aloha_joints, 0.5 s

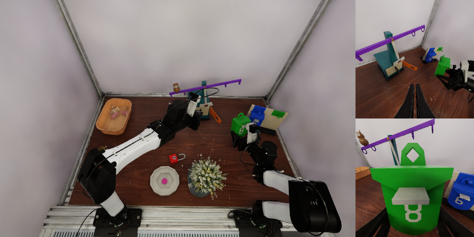R joints 0 73 15 51 -19 -1, 357 -253 161, 94 31 -13, 31 -95 -2, 70. L joints -42 93 75 -2 3 -10, 370 -44 275, 66 -67 -35, -65 -74 19, 4. Camera -147 63 894, 62 -1 -79, 0 -100 2
[-0.728, 1.615, 1.303, -0.034, 0.056, -0.178, 0.04, -0.007, 1.274, 0.262, 0.887, -0.331, -0.018, 0.75]

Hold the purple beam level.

[-0.691, 1.632, 1.213, 0.151, -0.098, -0.144, 0.02, -0.161, 1.424, 0.214, 1.084, -0.286, -0.010, 0.64]
